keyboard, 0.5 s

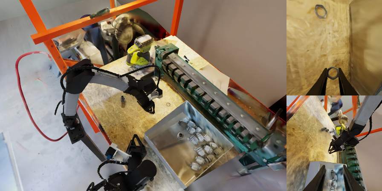R -34 682 230, -8 26 96, 36 -89 27, 39. L 57 827 449, 47 86 -20, 46 -43 -78, 25. Camera 875, 1 83 56, 100 -1 0

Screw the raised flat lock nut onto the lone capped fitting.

R> d3 r4 w35 i7 q7 l16 x1 L> a31 r34 s26 k19 q6 l1 x25
